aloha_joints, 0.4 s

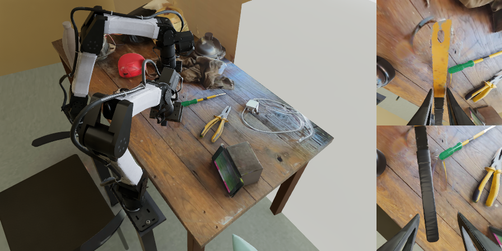R joints 32 78 50 -37 -5 -10, 257 -48 109, 32 32 -89, 70 -72 -1, 67. L joints -19 115 98 -73 0 -71, 363 104 115, 1 -1 -100, 79 -62 2, 22. Camera -117 -688 891, 39 54 -75, 81 -59 0
[-0.338, 2.001, 1.714, -1.274, 0.009, -1.234, 0.24, 0.557, 1.359, 0.875, -0.637, -0.093, -0.183, 0.72]

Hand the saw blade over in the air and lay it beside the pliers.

[-0.360, 2.068, 1.796, -1.321, 0.008, -1.203, 0.00, 0.555, 1.349, 0.845, -0.593, -0.130, -0.235, 0.72]
